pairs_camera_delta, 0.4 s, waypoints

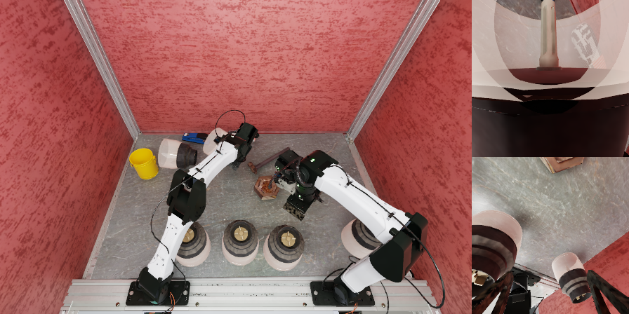R 230 157 764, 21 52 83, 65 -70 28, 94. L 5 -5 1001, -4 11 99, 56 -82 12, 77. Camera 882, 1 -62 -78

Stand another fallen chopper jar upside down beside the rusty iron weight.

R: position x=+0 y=+0 z=+0 grip=-1 | L: position x=-2 y=+10 z=+6 rotation rx=-1.4 ry=-0.4 rz=+0.3 grip=-18
